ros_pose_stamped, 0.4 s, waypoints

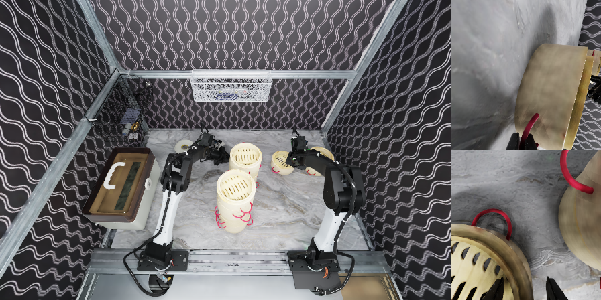R 462 -327 50, 46 -24 -86, -46 -89 0, 38. L 501 21 25, 7 -88 -47, 8 -47 88, 7. Camera -115 57 895, 62 0 -79, 0 -100 0
right_pose: {position: {x: 0.4619, y: -0.3268, z: 0.0499}, orientation: {x: 0.936, y: -0.230, z: 0.260, w: 0.066}}
right_gripper: {position: 0.0379}
left_pose: {position: {x: 0.5012, y: 0.0209, z: 0.0246}, orientation: {x: 0.857, y: 0.051, z: 0.012, w: 0.512}}
left_gripper: {position: 0.0068}

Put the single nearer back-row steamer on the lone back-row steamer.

right_pose: {position: {x: 0.4619, y: -0.3268, z: 0.0500}, orientation: {x: 0.935, y: -0.230, z: 0.260, w: 0.066}}
right_gripper: {position: 0.0000}
left_pose: {position: {x: 0.5015, y: 0.0208, z: 0.0248}, orientation: {x: 0.857, y: 0.050, z: 0.013, w: 0.512}}
left_gripper: {position: 0.0054}
